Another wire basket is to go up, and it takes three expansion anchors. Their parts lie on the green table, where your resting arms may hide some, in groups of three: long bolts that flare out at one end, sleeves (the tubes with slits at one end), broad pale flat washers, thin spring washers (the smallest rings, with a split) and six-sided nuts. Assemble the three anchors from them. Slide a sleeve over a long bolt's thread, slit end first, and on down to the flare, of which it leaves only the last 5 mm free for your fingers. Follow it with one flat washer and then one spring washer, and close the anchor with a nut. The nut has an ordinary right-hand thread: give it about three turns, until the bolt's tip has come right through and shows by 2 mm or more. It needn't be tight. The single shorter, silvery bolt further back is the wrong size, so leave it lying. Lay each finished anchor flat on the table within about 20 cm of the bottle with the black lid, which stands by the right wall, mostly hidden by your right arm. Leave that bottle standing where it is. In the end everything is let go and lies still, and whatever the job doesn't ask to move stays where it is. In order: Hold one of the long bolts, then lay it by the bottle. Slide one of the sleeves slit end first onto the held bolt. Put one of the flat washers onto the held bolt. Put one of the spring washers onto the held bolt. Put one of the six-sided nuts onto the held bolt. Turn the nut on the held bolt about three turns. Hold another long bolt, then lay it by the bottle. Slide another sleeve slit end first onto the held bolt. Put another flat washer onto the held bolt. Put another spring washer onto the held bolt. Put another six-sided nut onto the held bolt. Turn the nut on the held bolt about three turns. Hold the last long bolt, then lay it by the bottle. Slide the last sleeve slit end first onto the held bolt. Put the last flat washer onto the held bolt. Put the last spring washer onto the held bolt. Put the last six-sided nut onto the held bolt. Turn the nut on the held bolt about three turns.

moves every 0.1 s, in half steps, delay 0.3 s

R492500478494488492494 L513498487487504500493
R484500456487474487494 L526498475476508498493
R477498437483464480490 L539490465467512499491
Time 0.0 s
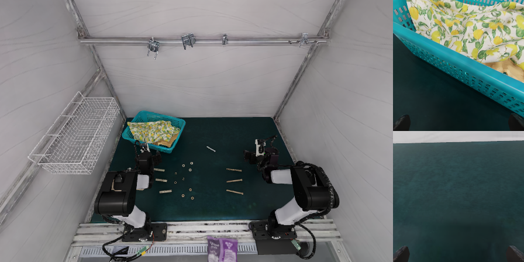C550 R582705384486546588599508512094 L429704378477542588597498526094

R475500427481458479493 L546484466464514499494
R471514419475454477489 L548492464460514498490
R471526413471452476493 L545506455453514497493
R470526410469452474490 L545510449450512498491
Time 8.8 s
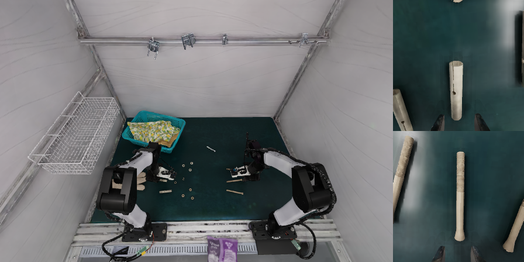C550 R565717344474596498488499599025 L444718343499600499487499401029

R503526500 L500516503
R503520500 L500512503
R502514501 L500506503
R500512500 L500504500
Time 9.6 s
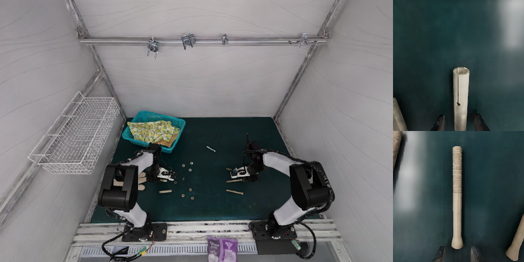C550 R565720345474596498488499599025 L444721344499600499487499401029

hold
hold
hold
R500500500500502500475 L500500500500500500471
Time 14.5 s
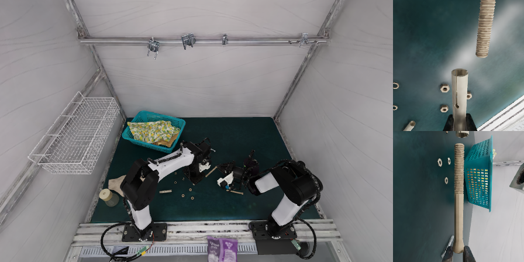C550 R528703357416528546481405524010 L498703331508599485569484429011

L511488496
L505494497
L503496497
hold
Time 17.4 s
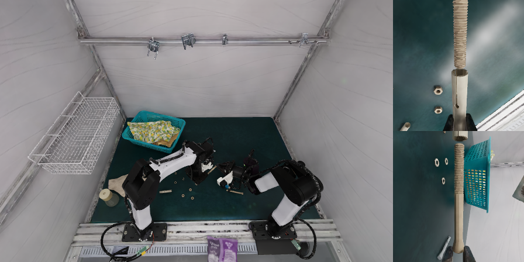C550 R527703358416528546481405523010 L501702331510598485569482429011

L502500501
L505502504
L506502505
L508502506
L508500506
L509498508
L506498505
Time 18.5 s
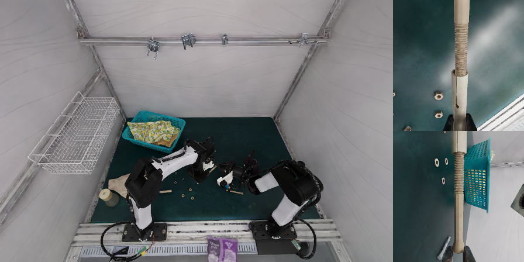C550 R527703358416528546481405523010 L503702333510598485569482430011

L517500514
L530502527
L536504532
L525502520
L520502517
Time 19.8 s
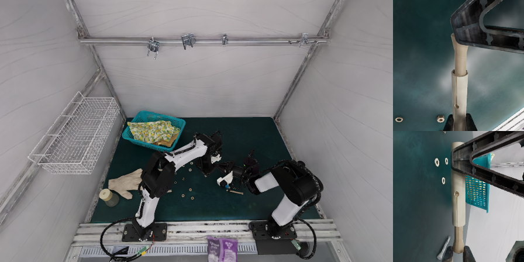C550 R527703358416528546481404522010 L514703343511598486569482430011

L506504505
L503504503
hold
L495504496
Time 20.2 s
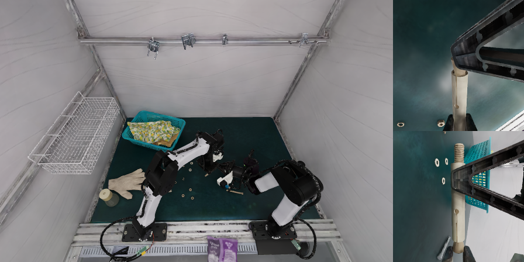C550 R527703358416528546481405523010 L517703346512598486569482430011

L495504496
L494504495
L495504496
L495504496
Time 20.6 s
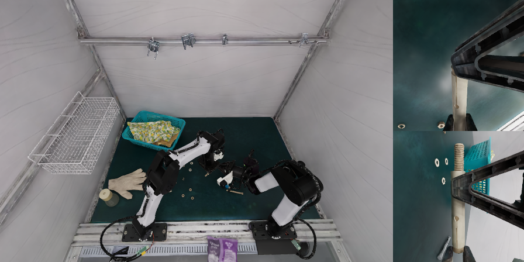C550 R527703358416528546481405523010 L517703346511598485569482430011

L495504496
L495504496
L497504497
L497504497
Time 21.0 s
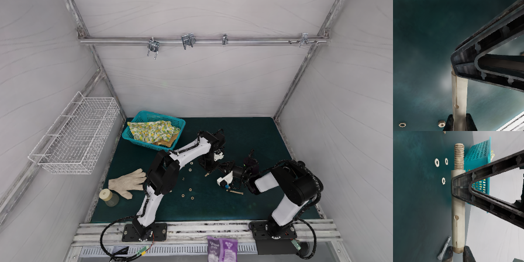C550 R527703358416528546481405523010 L517703346510598486569483429011

L497504497
L497502497
L497502497
L497502497
L497502497
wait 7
L498502499500500500516
L498502499500500500516
L498502499500500500513
R500508497 L505496504
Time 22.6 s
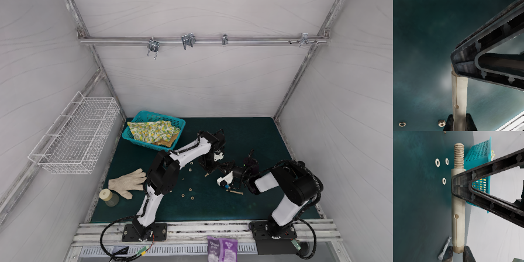C550 R527702358415527546481404522010 L516703345509598485569483429018

R501510496 L508492506504500495500
R503512497 L509492508504500495500
R503510497 L507474511504500495500
R503510497 L505456512504500495500
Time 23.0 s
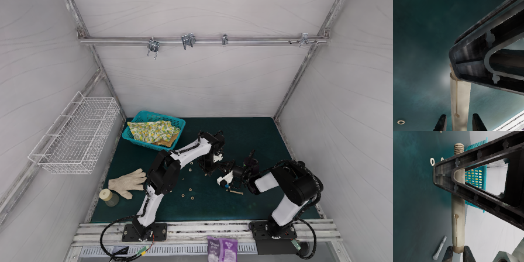C550 R527701358415526546482404521010 L515703345508598484569483430025

R505506497481500505491 L485454521505500497500
R508500499467500512491 L462460531507498501500
R508494499462498518491 L436486533509498505500
R509490502461498519491 L420500543512496505500
R504490495463494519491 L413508545516498508500
R502488491465490520491 L406524557521496512500
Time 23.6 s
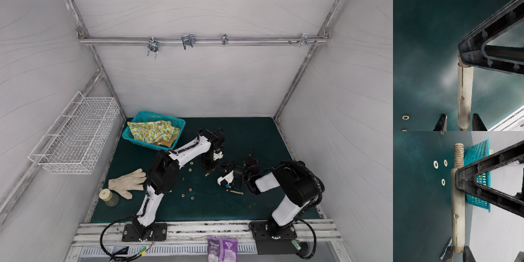C550 R528702358415528545485406532010 L514701346509598484569482430025

R500482487464488522491 L401540566523494516500
R496480483468486523491 L405544567524494518500
R491480480467484524491 L413546574530496517500
R489480475468482526491 L424542572533496514500
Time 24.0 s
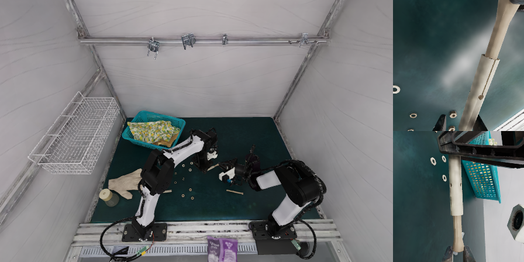C550 R531703361416531543494414550010 L504706348508598483570483431026

R488480477470480524491 L433536569532498511500
R488484480475482521491 L455518561527498505500
R495496491469488519491 L483496546523502498500
R502506494459492521491 L499484533517502496500
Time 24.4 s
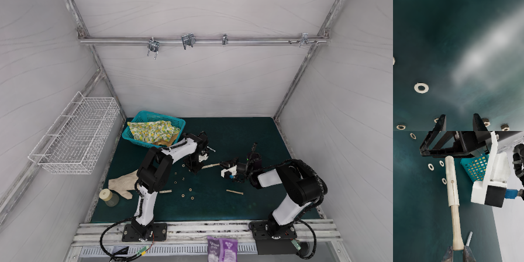C550 R531702359412529537499420560010 L492716353499599489573493432026

R505516497451494522491 L501480524514502496500
R505522497447494523491 L499480517511502496500
R501520496448494525491 L500480516511502496500
R501516496450494526491 L499480514509500495500
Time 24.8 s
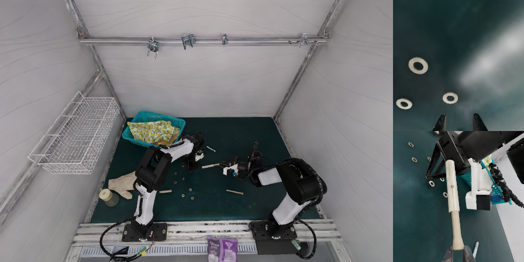C550 R531701359408525530504431572010 L490718356498600494572497431026

R503514497450494526491 L500480513508500496500
R504512498451494527491 L498486509505500497500
R501506498465494520491 L498494506
R503508497466494519491
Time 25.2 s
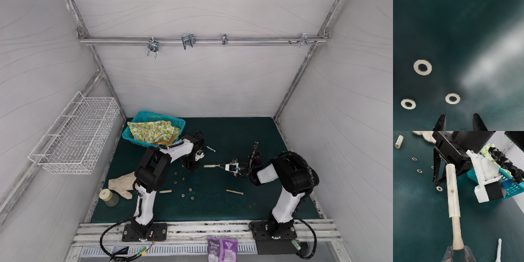C550 R532705358405521523511453587010 L490716358500600498572499431026

R503508497463492519491
R504510498469494516491
R505514497465494518491
R504514495462494521491
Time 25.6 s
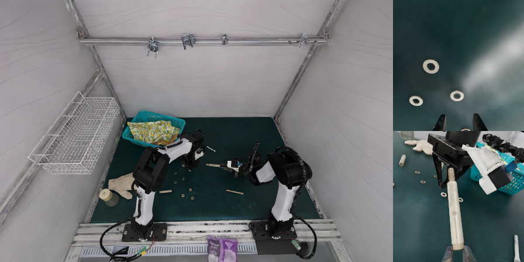C550 R532706358403515518514473595010 L490715359500600499572499430026

R505514497469496516491
R504508498481496510491
R503496497493496505491
hold
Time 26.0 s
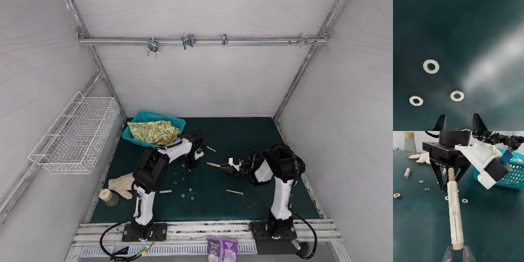C550 R532709358402511516514490598010 L490715359500600499572499430026

R503504497
R503506500
R503506500
R503506500
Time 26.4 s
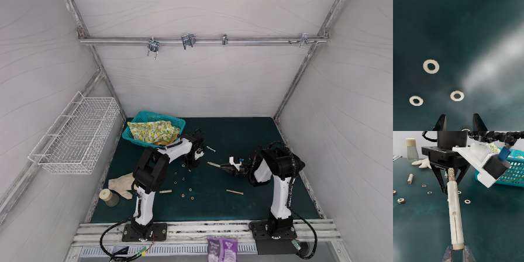C550 R532708358401509514513492599010 L490715359500600499572499430026

R501508498
R501508498
R500506500
hold
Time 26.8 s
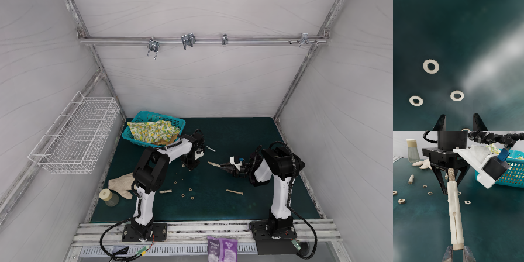C550 R532708358401509514513493599010 L490715359500600499572499430026

hold
hold
L506470499499486492505
L510440500498472483505
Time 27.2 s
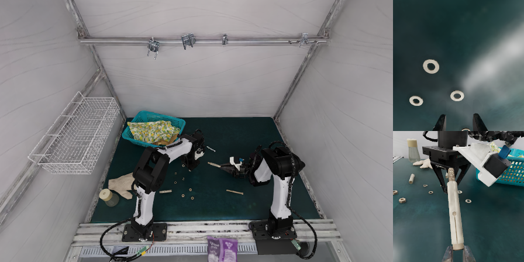C550 R532708358401509513513493599010 L490715359500600499572499430026

L513412500499460476506
L520386504501454470500
L532384503504452467500
L541396498501452467500
L556420489497452466500
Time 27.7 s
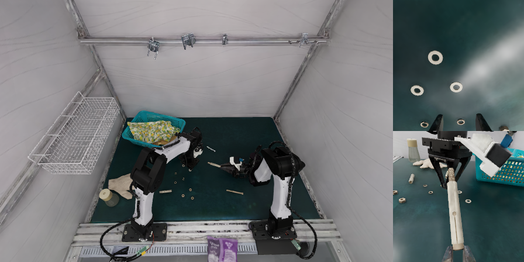C550 R532708358401509513513493599010 L490707359508600499581493441032

L568436486496450468500
L585448485497450466500
L598454482500454466500
L583462491501464470500
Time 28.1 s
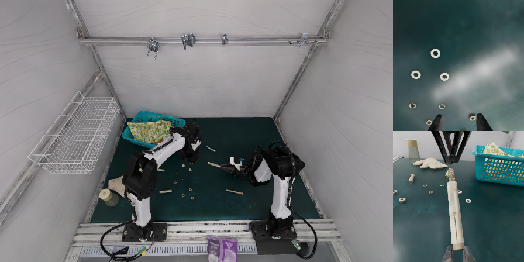C550 R532708358401509513513493599010 L495696358521598503591482462033

L572476495502468473500
L564486498501470477500
L559490497501474480500
L554494501504482483500
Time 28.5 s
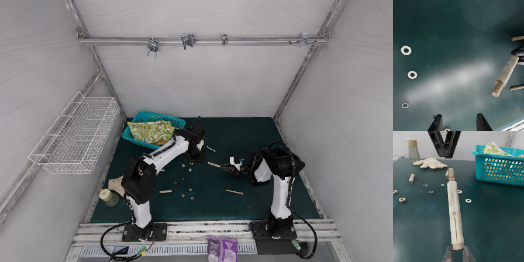C550 R532708358401509513513493599010 L507692355531595508594471481033

L545498506504490485500
L536502507505494488500
L530498507505496491500
L529502503504498493500
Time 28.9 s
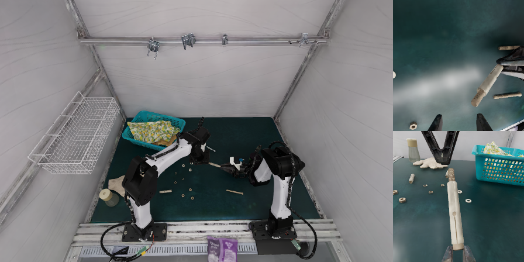C550 R532708358401509513513493599010 L512694355535593510593466489033

L529506503
L526512503
L526516503
L526518503
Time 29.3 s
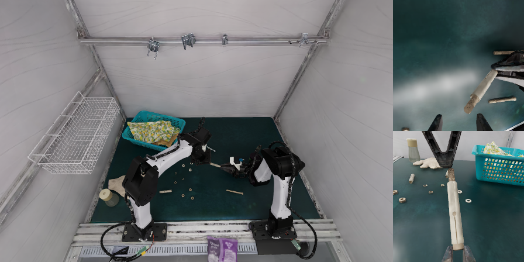C550 R532708358401509513513493599010 L513694355537592512593465490033

L523516504
L522516502
L517512501
L517512501
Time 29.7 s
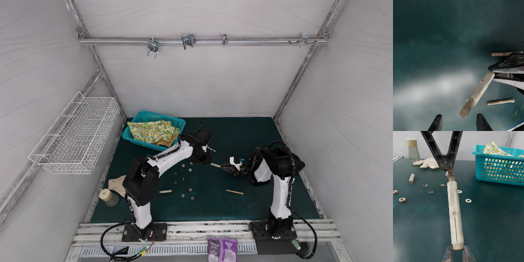C550 R532708358401509513513493599010 L515695356537592513593464490033

L516512500
L517512501
L513510500
L510506500
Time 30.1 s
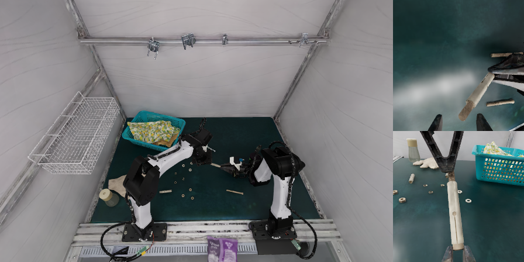C550 R532708358401509513513493599010 L515695356538592513592463490033

L504500501
hold
hold
hold
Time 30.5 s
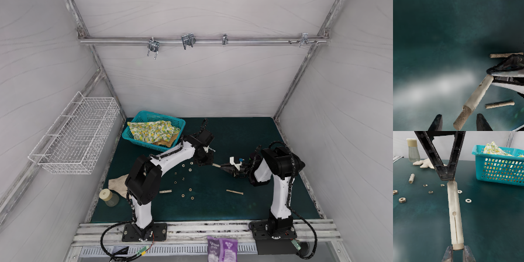C550 R532708358401509513513493599010 L517696356538592513592463489033

L506496499
L510494498
L513492497
L516488500
L516482503
L513478506
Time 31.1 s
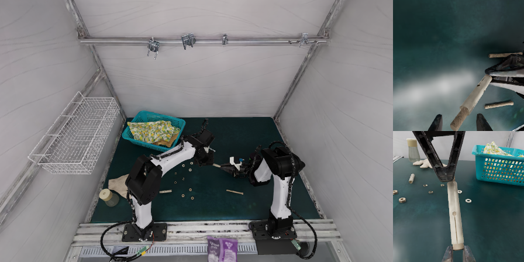C550 R532708358401509513513493599010 L518697355538592512592463489033

L512476505
L512476502
L513474503
L517470501
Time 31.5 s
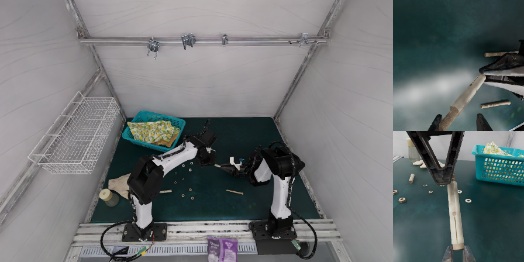C550 R532708358401509513513493599010 L520696355538592512592463489033

L522468502
L524466502
L530462501504504495500
L533460501504504493500
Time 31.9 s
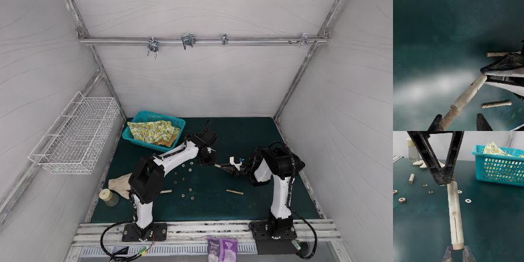C550 R532708358401509513513493599010 L519696355535593511594466491033

L536458501505504491500
L540456499505504488500
L543454499506504487500
L546452501507506485500
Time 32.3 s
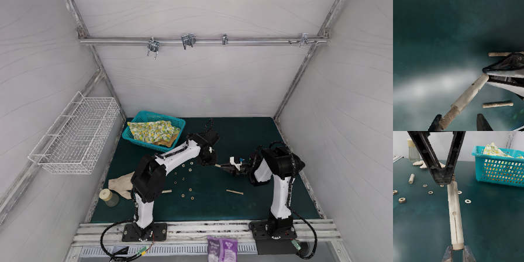C550 R533708358401508513513492599010 L520696354532594511595469492033

L550450500508506484500
L554448501507506482500
L557446500508506481500
L561444499507508479500
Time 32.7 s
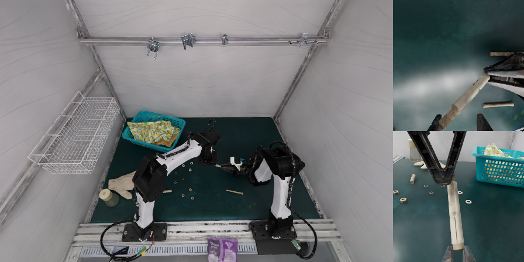C550 R533708358401508513512492599010 L520695354529595510596471493033

L565444497508508478500
L567444498508508478500
L564446498508508475500
R497504500 L562446497508510475500
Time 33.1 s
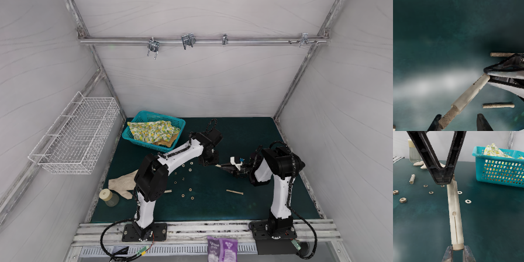C550 R533708358401508513512492599010 L521695354527596511596474494033

R497504500 L562446497506510474500
R497504500 L562446497506510474500
R497504500 L562446497507510472500
R497504500 L561448499509510474500
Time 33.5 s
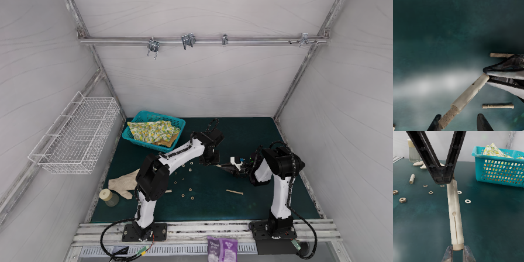C550 R533708358401508513513492599010 L521695354526596511597475495034

R496504499 L557452498508510475500
R496502499 L551456498506510477500
R495502496 L550458500506508477500
R495502496 L547460500505508475500
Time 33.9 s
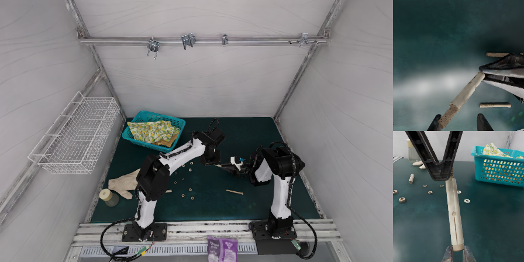C550 R533708358401508514513493599010 L523693354527596511596474494034

R495502496 L543464499505508478500
R495502496 L540466499504508480500
R494500495 L537468499504506480500
R495500493 L537468499504506480500
